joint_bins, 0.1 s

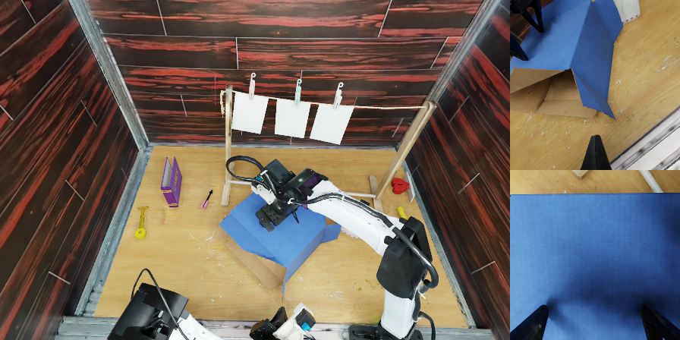R joints 48 110 100 -60 1 0, 313 9 159, 23 23 -95, 70 -71 0, 91. L joints -109 99 65 -63 -60 -67, 44 -8 144, 83 -24 -50, -48 -75 -44, 0. Camera -101 53 893, 63 2 -78, 3 -100 0

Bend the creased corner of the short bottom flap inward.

128 128 128 128 128 128 254 128 127 124 140 130 146 1
